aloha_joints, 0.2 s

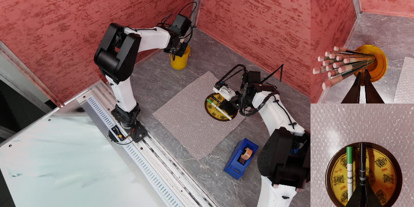R joints 38 140 116 -51 -20 -48, 382 71 24, -1 40 -92, 100 -1 -2, 8. L joints 11 90 61 -22 -12 -4, 401 412 136, 56 32 -76, 35 -93 -14, 9. Camera -99 -10 738, 31 37 -87, 75 -66 -2
[0.185, 1.579, 1.064, -0.377, -0.217, -0.064, 0.09, 0.671, 2.448, 2.033, -0.893, -0.341, -0.841, 0.09]

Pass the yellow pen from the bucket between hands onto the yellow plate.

[0.170, 1.555, 1.101, -0.425, -0.232, -0.074, 0.00, 0.671, 2.448, 2.033, -0.893, -0.341, -0.841, 0.00]
